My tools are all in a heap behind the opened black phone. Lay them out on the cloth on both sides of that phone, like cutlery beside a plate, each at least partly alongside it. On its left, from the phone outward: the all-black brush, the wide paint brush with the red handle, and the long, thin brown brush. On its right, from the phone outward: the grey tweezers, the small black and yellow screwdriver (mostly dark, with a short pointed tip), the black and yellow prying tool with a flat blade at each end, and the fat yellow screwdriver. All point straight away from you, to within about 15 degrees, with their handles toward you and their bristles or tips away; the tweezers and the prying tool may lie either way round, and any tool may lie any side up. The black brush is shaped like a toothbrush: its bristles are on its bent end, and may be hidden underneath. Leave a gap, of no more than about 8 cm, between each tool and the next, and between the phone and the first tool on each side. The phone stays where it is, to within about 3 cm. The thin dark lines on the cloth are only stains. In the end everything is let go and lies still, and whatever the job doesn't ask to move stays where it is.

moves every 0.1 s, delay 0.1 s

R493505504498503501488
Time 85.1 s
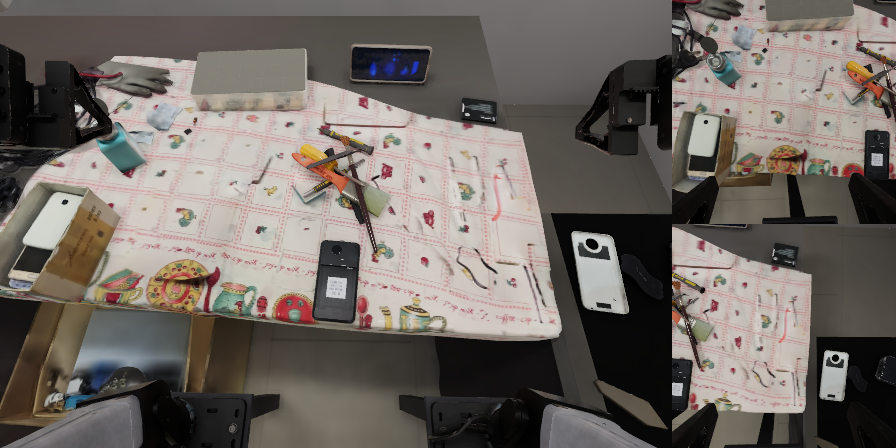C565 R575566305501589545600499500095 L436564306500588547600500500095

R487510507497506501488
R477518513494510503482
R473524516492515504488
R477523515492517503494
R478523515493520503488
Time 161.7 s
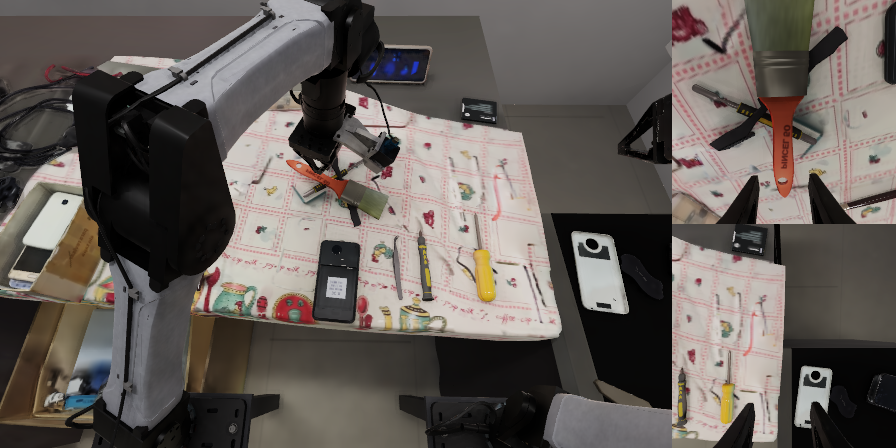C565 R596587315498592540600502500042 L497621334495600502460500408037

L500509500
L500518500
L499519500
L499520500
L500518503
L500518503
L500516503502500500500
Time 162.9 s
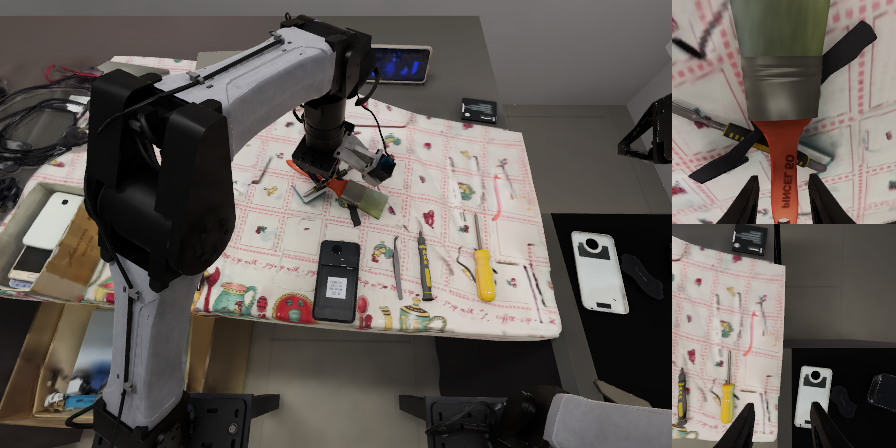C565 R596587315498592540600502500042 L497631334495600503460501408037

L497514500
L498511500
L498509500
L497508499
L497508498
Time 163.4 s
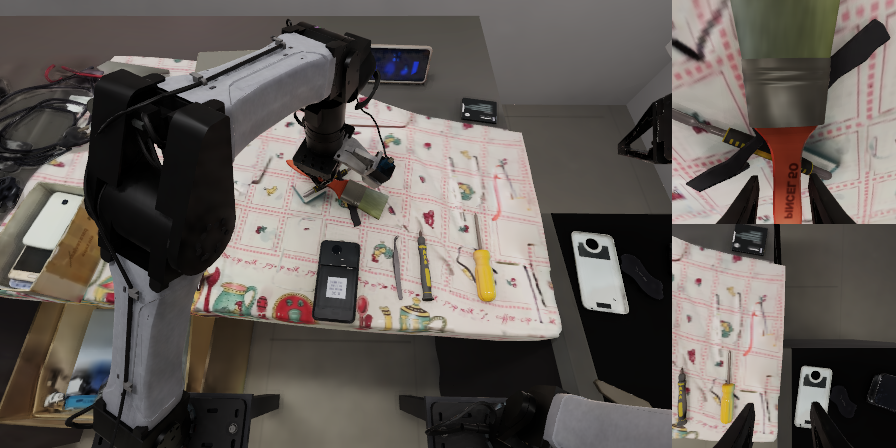C565 R596587315498592540600502500042 L497632335496600504460502408037

L496508498
L496508498
L497506499
L498504500
L498503501
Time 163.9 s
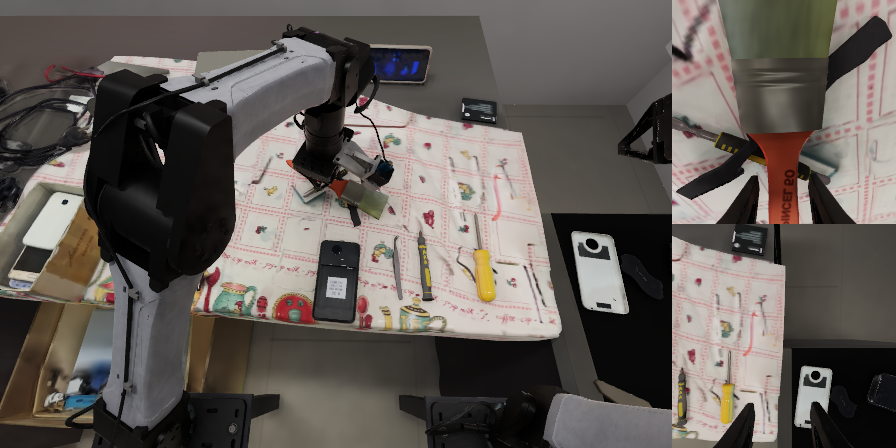C565 R596587315498592540600502500042 L497634334495600503460501408037

L499502500
hold
hold
hold
hold
L500500500499500500463
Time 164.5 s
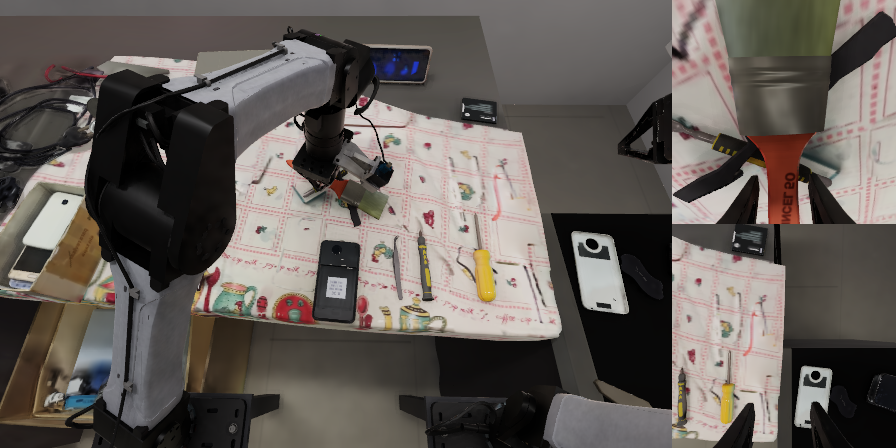C565 R596587315498592540600502500042 L497634334494600503460501408037

L500500500500500500463
L500499500500500500477
L500499500500500500477
L500499500500500500477
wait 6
L500492500
L500485500
L500479500
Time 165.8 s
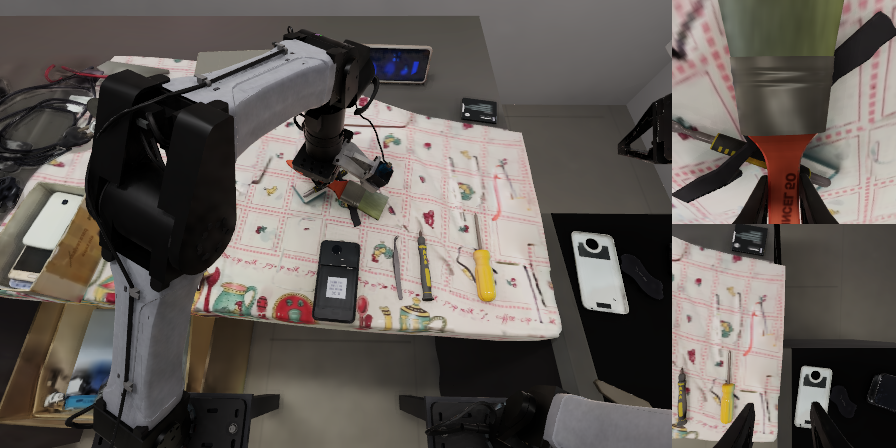C565 R596587315498592540600502500042 L496633334494600502460500408023

L501475501
L500481500
L500487500
L499492499
L500493500
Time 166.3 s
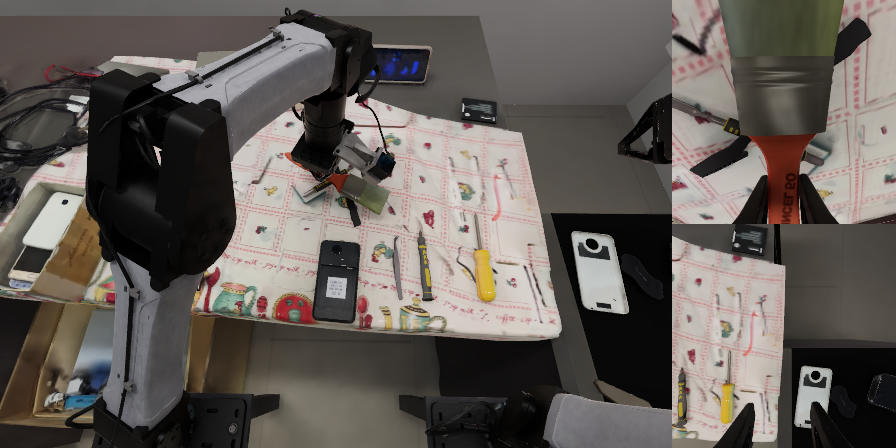C565 R596587315498592540600502500042 L496629334493600502460499408023

L501493502
L501493502
L501493502
L501494502
L501494502
L501494502
L501494502
L501495501
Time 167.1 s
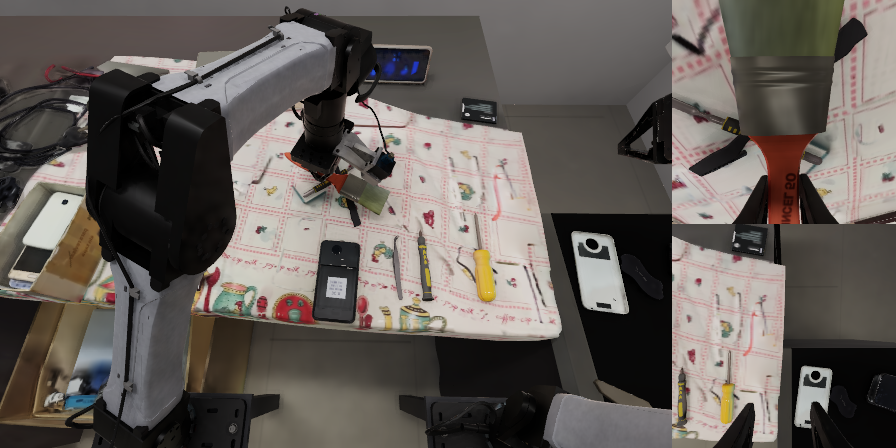C565 R596587315498592540600502500042 L496628334494600502460499408023

L500496501
L500496500
L500496500
hold
hold
L500502499
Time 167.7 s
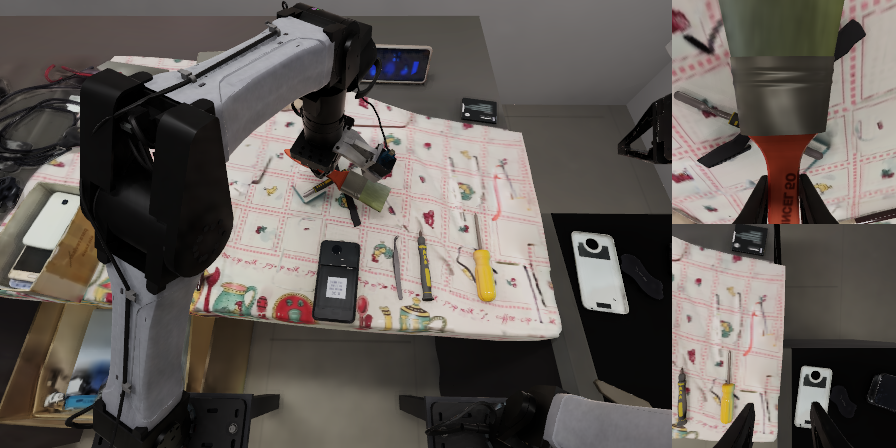C565 R596587315498592540600502500042 L497627334494600503460501408023

L500503499
L500503499
L500503500
L500503500
L499503500
L500503500
L500502499
L500498499
L499493499499499500490
L496492496499493499490
L493492493499488499490
L490494488499481498490
L486495484499475497490
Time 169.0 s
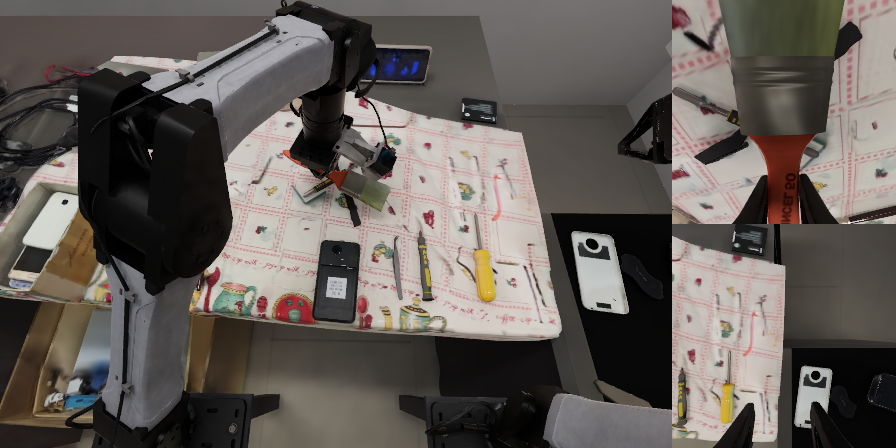C565 R596587315498592540600502500042 L496626332494600502466500406023

L485496484500471496490
L486497487501469496490
L488498489502469495490
L489499489502468495490
L489499489502468495490
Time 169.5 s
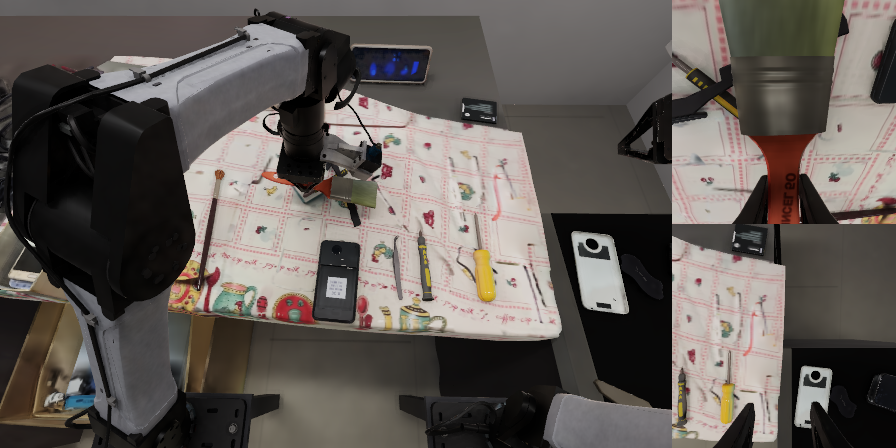C565 R596587315498592540600502500042 L489626325494600499499499400023

L489499489502468495490
L489499489502468494490
L489500489503468494490
L489499489503468495490
L490500490503468495490
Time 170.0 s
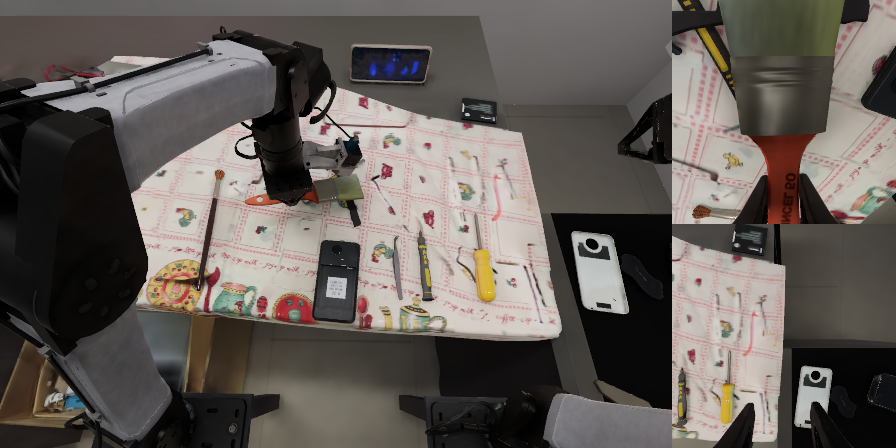C565 R596587315498592540600502500042 L483626319497600499534500406023

L490500490503468495490
L489500490503468495490
L488500490503468496490
L488500491504468496490
L488501491504468496490
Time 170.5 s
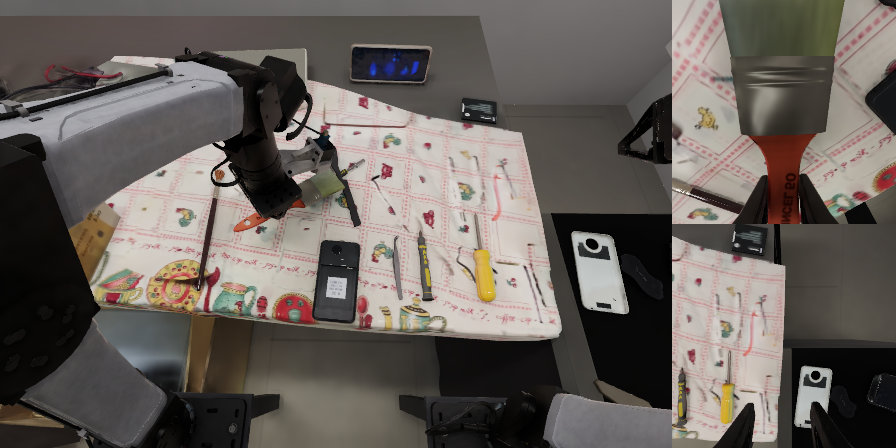C565 R596587315498592540600502500042 L477626314499600501565501424023

L488501490504468496490
L488501491504468496490
L488501491504468496490
L488501491504468497490
L487502491504468497490
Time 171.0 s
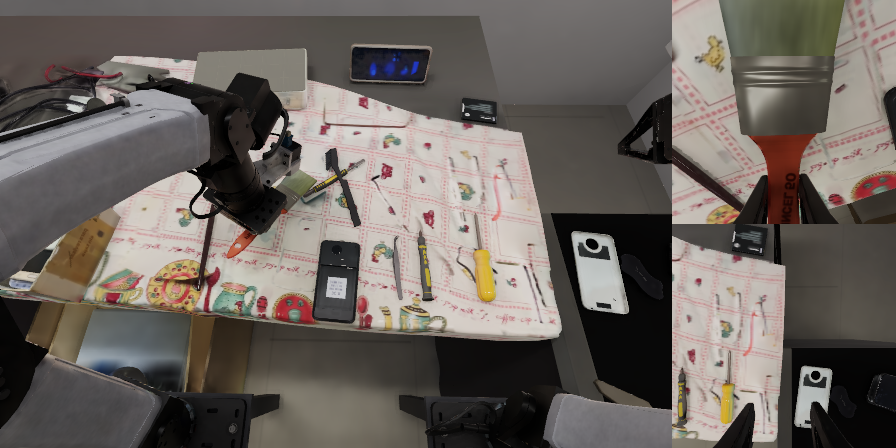C565 R596587315498592540600502500042 L471627307500600503588502453023

L487502491504468498490
L486502491505468498490
L486505492504470499490
L486507492504471499490
L489514497504478500490
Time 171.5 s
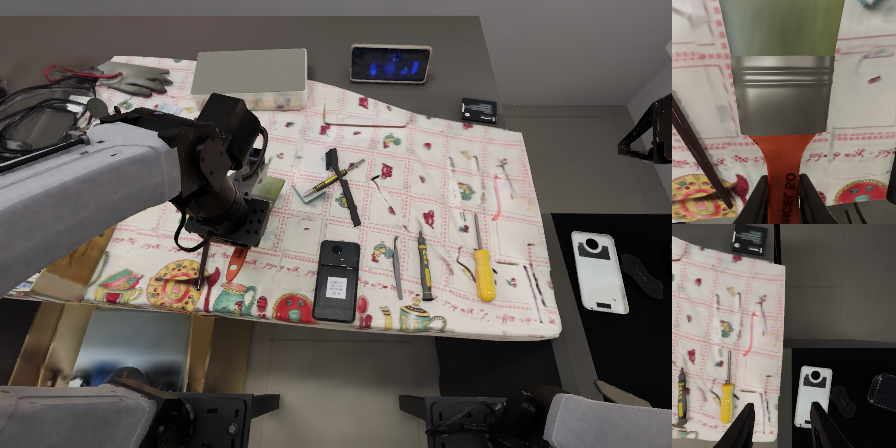C565 R596587315498592540600502500042 L466628301500600505599501485023

L492518501503484500490
L495518504503490500490
L496516507504492500490
L496515506503494501490
L496513505502495501490
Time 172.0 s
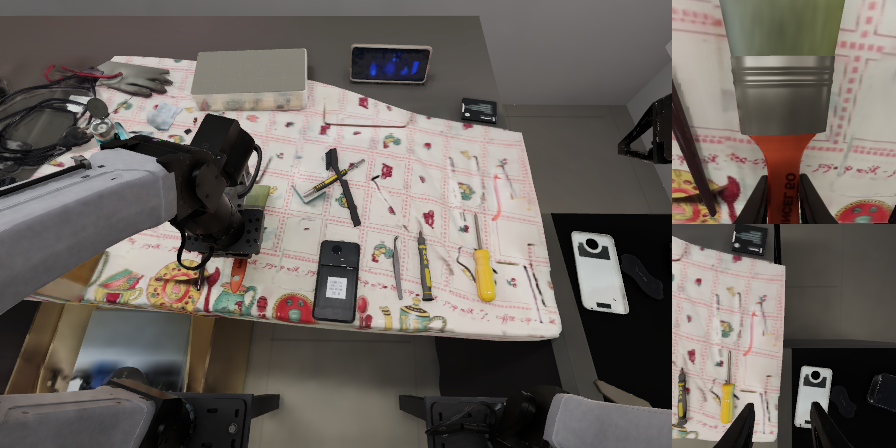C565 R596587315498592540600502500042 L465633300500600507600500498023

L496513505501496501490
L496514504501497502490
L496516502500497502490
L496515502500497502490
L496512502
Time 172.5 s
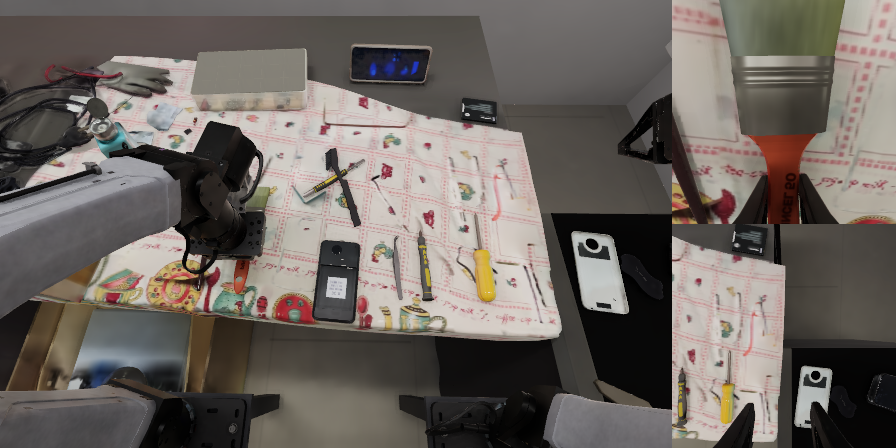C565 R596587315498592540600502500042 L465636301500600508600500499023

L496509503
L496507502
L496507502
L496507501
L496507501
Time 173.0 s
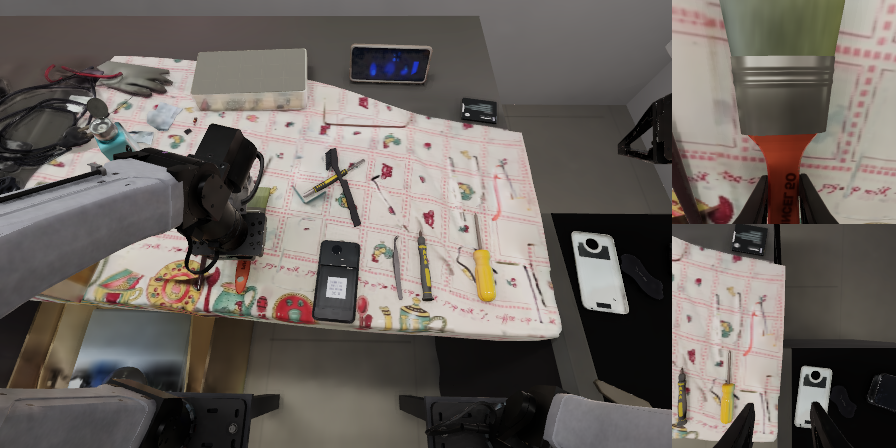C565 R596587315498592540600502500042 L465636301500600509600500499023

L496506500499498502519
L497504500500499501519
L498501501500499500517
hold
hold
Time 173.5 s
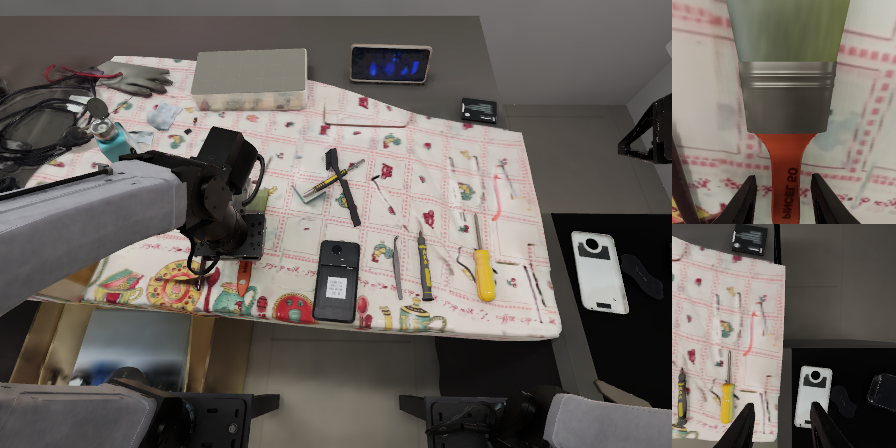C565 R596587315498592540600502500042 L464638302499600509600501501041

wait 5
L501489499
L501479500
L507466505
L514455511502498500500
L526462517503496500500
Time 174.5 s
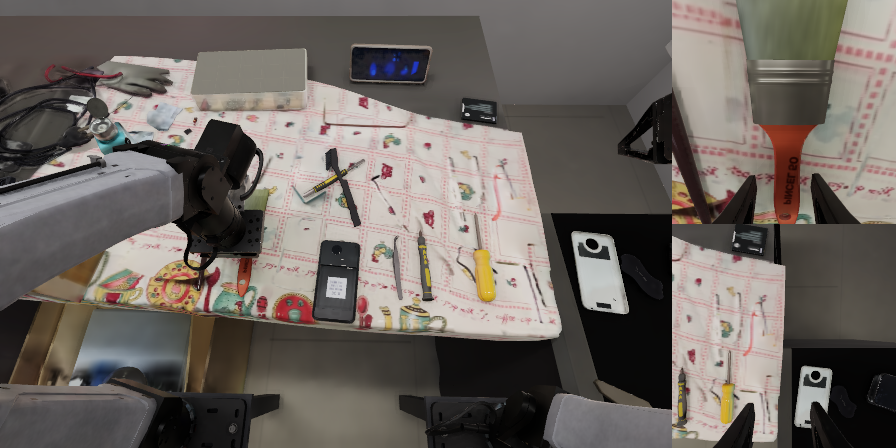C565 R596587315498592540600502500042 L464632303499600508600501503041

L534475518502495500500
L538488517500493501500
L525497511498493502500
L525496513499492502500
L528494517500492502500
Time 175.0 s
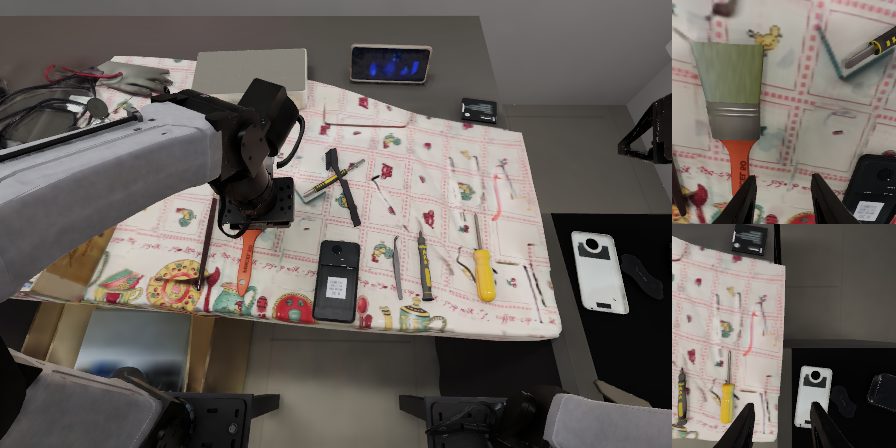C565 R596587315498592540600502500042 L477627310498600508600501509041

L537493523501492502500
L530494517502494501500
L527494515501493501500
L528494515501492502500
L536494522501492502500
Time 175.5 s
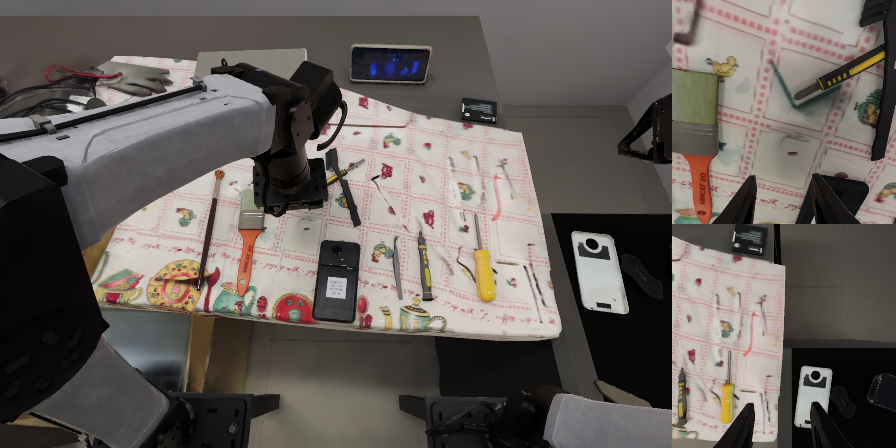C565 R596587315498592540600502500042 L489625318496600508599502517041

L529496515501494502500
L527496512500494502500
L527495513499493503500
L533495518500493503500
L530496514500494503500
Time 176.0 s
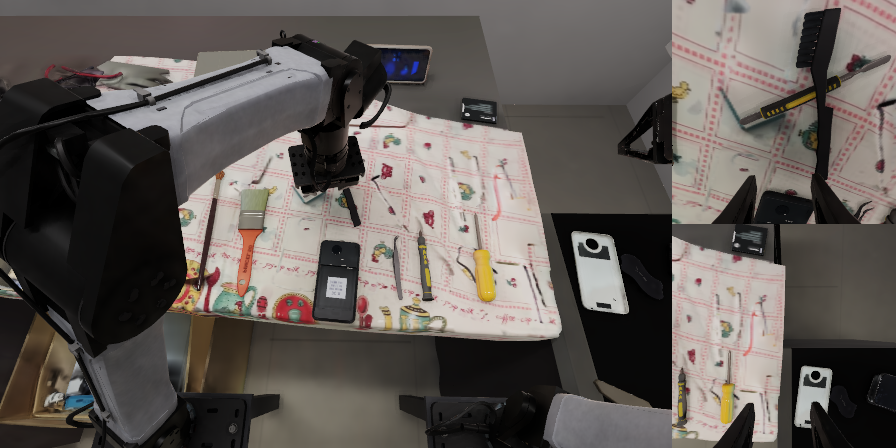C565 R596587315498592540600502500042 L503625328496599510597502524041

L522497507499494503500
L509507501499496503500
L503516500499497503500
L499516497499499503500
L500520499
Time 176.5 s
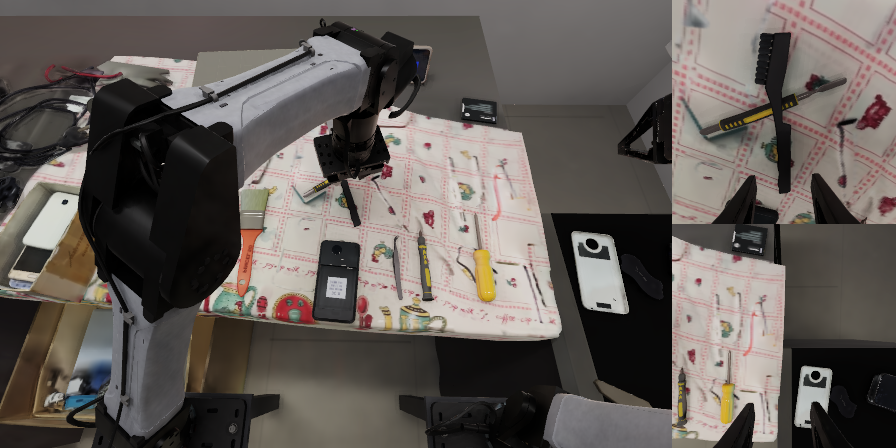C565 R596587315498592540600502500042 L508627331494599509596503529041

L500521500
L500520501
L500519501
L501516502
L501511501
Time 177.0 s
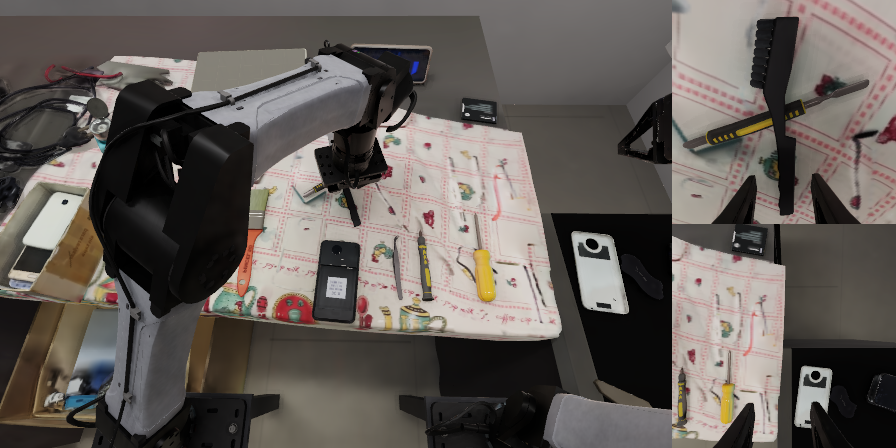C565 R596587315498592540600502500042 L507633330494599508596504529041

L500510501
L500511500
L499513500
L500513499
L499511499
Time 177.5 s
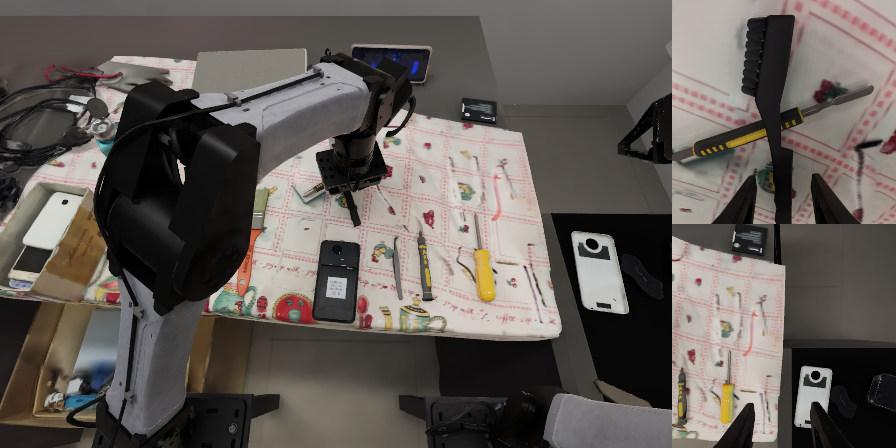C565 R596587315498592540600502500042 L508636331494599508596503529041

L499507499
L500505499
L499505499
L499505498
L499504498
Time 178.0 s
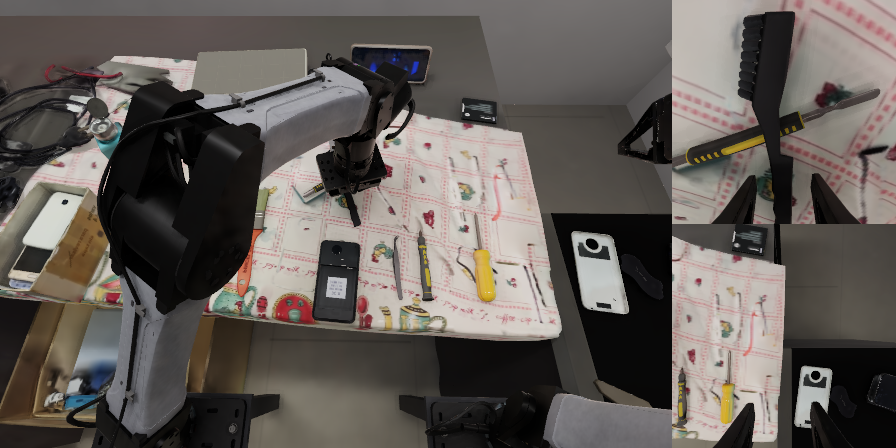C565 R596587315498592540600502500042 L508637331494599509596503529041

L499503498
hold
hold
hold
hold
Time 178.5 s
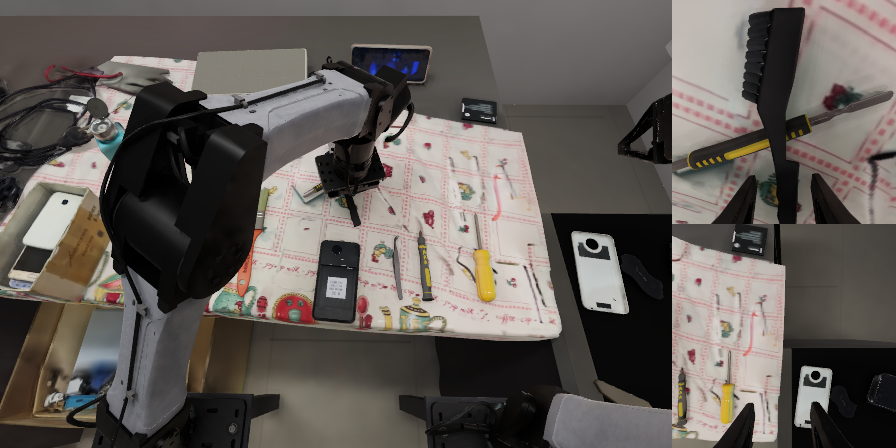C565 R596587315498592540600502500042 L507638331492599509595505529041

L500500500500500500460
L500500500500500500460
L500500500500500500481
L500500500500500500484
L500500500500500500484
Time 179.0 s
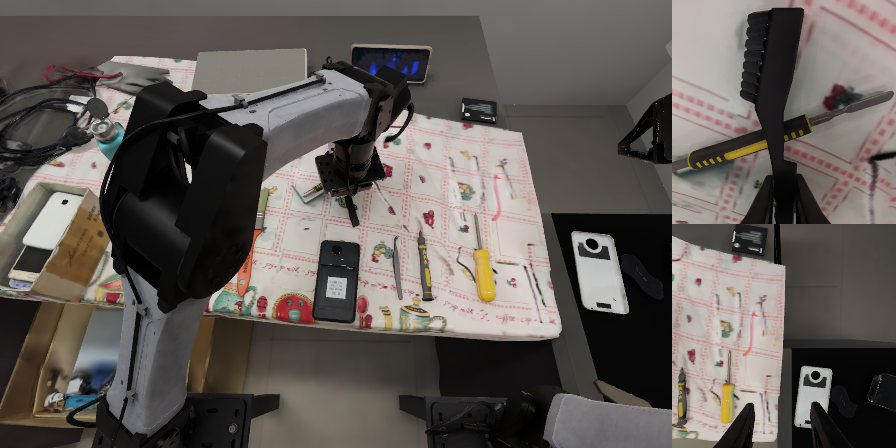C565 R596587315498592540600502500042 L507638331492599509595505529017

L500500500500500500484
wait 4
L500493500
L501486500
L501479500
L501473501
L502475502
L502481501
L501484501
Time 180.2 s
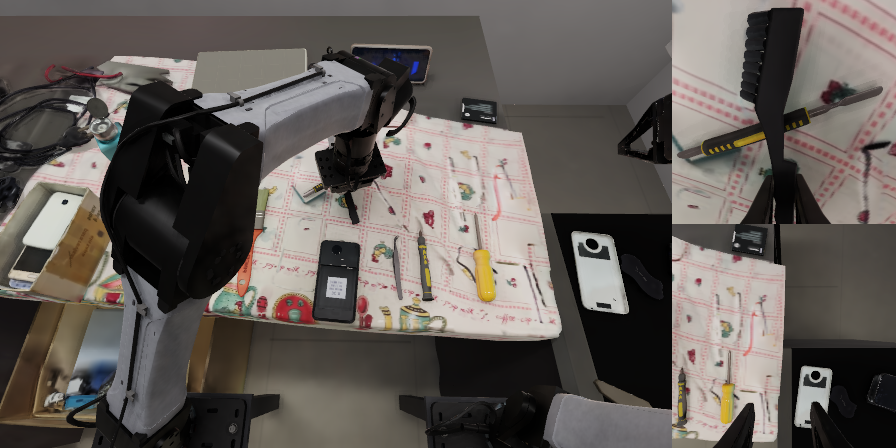C565 R596587315498592540600502500042 L507635330491599507595506529017

L502485502
L503485503
L503485504502500498490
L503486504502500498490
L502489503
